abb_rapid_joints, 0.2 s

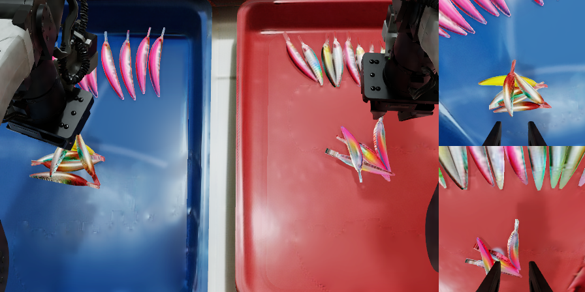R joints 0 138 126 -76 0 4, 476 -228 61, 3 1 -100, -6 -100 -1, 30. L joints -4 127 110 -72 0 18, 432 203 75, 1 0 -100, -36 -93 0, 28. Camera 10 3 859, 46 -1 -89, -1 -100 0
T_ROB_R: MoveAbsJ [0.3,138.3,126.1,-76.2,-0.4,3.8], vmax, fine, tool0;
T_ROB_R: g_MoveTo 29.6;
T_ROB_L: MoveAbsJ [-3.5,126.7,109.8,-72.3,0.4,17.8], vmax, fine, tool0;
T_ROB_L: g_MoveTo 28.1;

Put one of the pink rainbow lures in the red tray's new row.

T_ROB_R: MoveAbsJ [0.6,139.2,126.4,-78.1,-0.1,4.2], vmax, fine, tool0;
T_ROB_R: g_MoveTo 28.4;
T_ROB_L: MoveAbsJ [-3.4,127.4,110.3,-73.7,0.1,18.0], vmax, fine, tool0;
T_ROB_L: g_MoveTo 27.9;
